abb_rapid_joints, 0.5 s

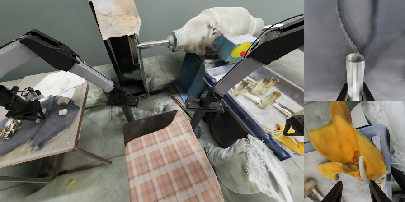R joints -123 104 81 -64 1 49, -185 -540 102, -3 -4 -100, -14 99 -3, 46. L joints 122 117 104 -76 1 102, -212 586 121, 0 1 -100, 34 -94 -1, 20. Camera -415 -9 559, 62 11 -78, 11 -99 -5
T_ROB_R: MoveAbsJ [-122.8,103.6,81.0,-64.0,0.9,49.3], vmax, fine, tool0;
T_ROB_R: g_MoveTo 45.5;
T_ROB_L: MoveAbsJ [122.1,117.3,104.2,-75.8,0.8,102.2], vmax, fine, tool0;
T_ROB_L: g_MoveTo 19.6;

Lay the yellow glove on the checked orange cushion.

T_ROB_R: MoveAbsJ [-122.7,107.0,81.2,-63.9,0.7,49.4], vmax, fine, tool0;
T_ROB_R: g_MoveTo 44.4;
T_ROB_L: MoveAbsJ [122.1,118.5,103.8,-75.3,0.8,102.2], vmax, fine, tool0;
T_ROB_L: g_MoveTo 0.0;
